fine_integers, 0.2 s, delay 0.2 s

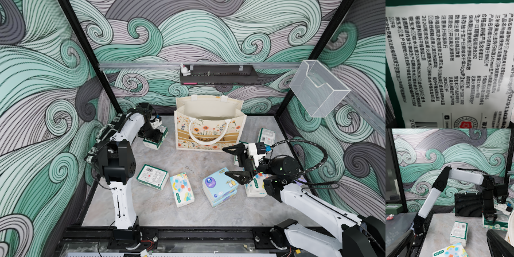R 203 -64 316, 3 98 19, 100 -2 -3, 94. L 456 282 96, 14 -6 -99, -36 -93 1, 81. Camera -58 59 802, 65 0 -76, 0 -100 0
20302,-6399,31594,-11035,-10325,-12887,9356,45600,28207,9552,30437,-5660,2352,8092

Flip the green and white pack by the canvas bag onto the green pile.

20275,-6201,31281,-11080,-10418,-12844,9380,34097,24740,17072,27311,-5458,7462,4072
